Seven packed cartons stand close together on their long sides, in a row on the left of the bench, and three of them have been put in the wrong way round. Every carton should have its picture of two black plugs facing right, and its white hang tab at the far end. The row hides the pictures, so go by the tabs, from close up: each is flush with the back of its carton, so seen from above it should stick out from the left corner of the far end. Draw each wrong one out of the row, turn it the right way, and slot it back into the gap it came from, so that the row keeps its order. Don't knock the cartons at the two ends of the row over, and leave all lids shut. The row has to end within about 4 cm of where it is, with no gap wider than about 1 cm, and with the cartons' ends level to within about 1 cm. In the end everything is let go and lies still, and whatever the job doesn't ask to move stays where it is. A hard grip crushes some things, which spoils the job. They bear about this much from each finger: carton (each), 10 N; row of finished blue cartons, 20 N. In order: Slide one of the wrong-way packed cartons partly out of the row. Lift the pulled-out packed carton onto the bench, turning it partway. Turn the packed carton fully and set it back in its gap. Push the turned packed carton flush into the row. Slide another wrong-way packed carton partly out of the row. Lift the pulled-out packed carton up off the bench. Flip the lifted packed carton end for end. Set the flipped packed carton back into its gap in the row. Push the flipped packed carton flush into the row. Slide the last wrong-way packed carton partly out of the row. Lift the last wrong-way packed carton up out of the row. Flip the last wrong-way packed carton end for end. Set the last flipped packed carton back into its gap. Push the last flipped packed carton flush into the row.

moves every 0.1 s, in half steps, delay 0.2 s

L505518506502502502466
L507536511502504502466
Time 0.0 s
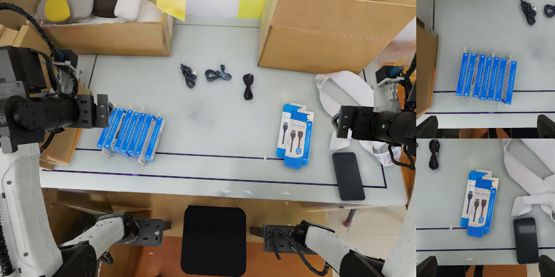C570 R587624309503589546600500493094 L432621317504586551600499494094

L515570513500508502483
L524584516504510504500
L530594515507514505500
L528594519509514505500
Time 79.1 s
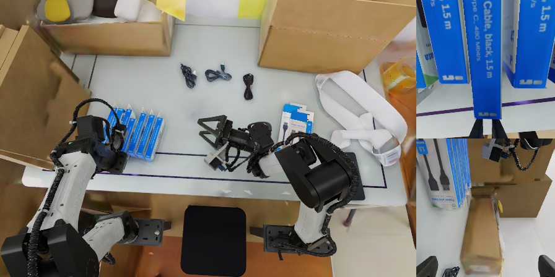C570 R493669323405501532499400502093 L426688300496599512596507474009

L509508533
L502508522
L499508514
L497510508
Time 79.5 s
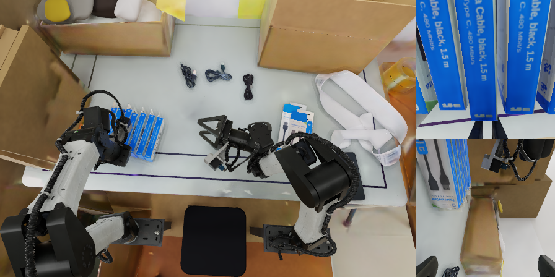C570 R493669323405501532499400502093 L428688305497599511596506474009

L497510508
L497510508
L497510508
L497508506
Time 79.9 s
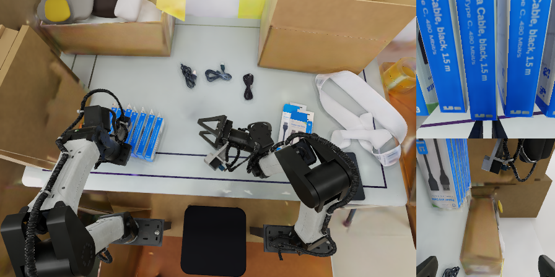C570 R493669323405501532499400502093 L429688305497599511597506474009

L499504506
hold
hold
hold
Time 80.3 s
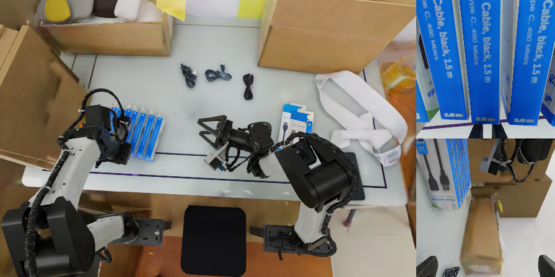C570 R493669323405501532499400502093 L428689306496599511597506476009

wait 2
R498500500479500508500 L498492484496502500500
R496500500457500514500 L499486468492502499500
R494500501426498523500 L497444468494502499500
R490498501405498531500 L497404472
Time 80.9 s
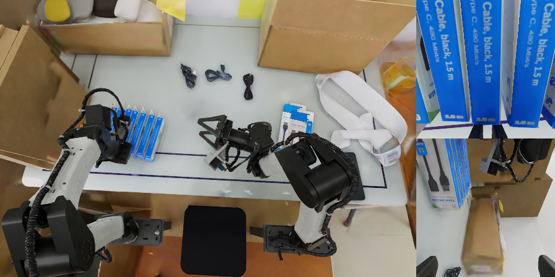C570 R493669323405501532501400506093 L428689306496599511597507476009

R486500503393498535500 L490408521498500498491
R484500504387498535500 L486440558494498497491
R484500504385498535500 L482488580485496491500
R484500506383498536500 L481516590479496490500
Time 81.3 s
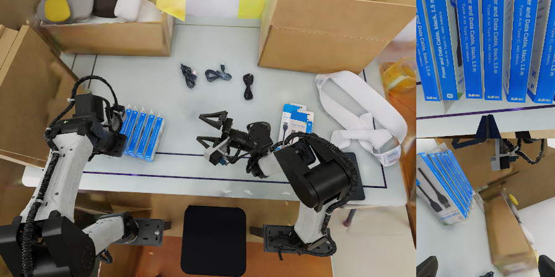C570 R492669323405501531514412546093 L427676312495599516597509477000

R484504506381498536500 L481516596481494490500
R482506506379498534500 L486510602483492490500
R484506506379498534500 L498508599485492489500
R484504506379498534500 L511512591485492487500
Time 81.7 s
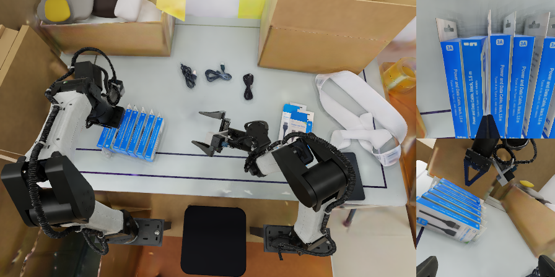C570 R490668323405501530526452584093 L423676333496599512597507477000

R484506506379498534500 L524520582485494487500
R484508506379498532500 L532524579487496489500
R484508506379498532500 L530540537487500489500
R485506508379498532500 L520552500489500491500
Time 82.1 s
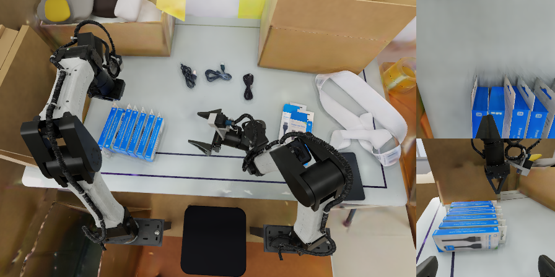C570 R488668323404500528528508596093 L422677356496599513598506481000

R485508508379498532500 L508564463487500491500
R485508508380498530500 L504572457489500493500
R483506508380498530500 L499550450493500493500
R483504508380500530500 L495518448499500494500
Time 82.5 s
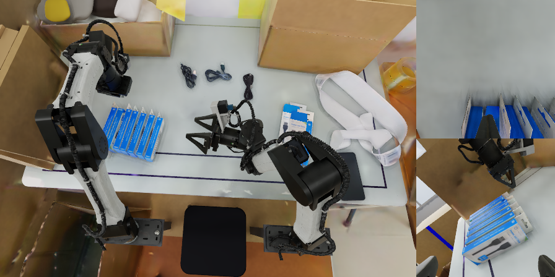C570 R487668323404501527521563575093 L425685358498600508598504480000

R483504508386500529500 L491490447503500494500
R485506508390500527500 L485472449508500495500
R489506511418500520500 L483472447508500495500
R491504511441502514500 L484482441504502496500
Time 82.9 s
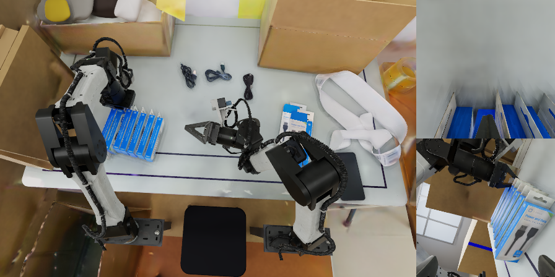C570 R484668323403501525509595530093 L425692350499600503598502481000

R493502509465502507500 L489488449501502494500
R495502509480502504500 L492490457499504494500
R495502509490502501500 L495490470501504494500
R495500509 L498490476499504494500
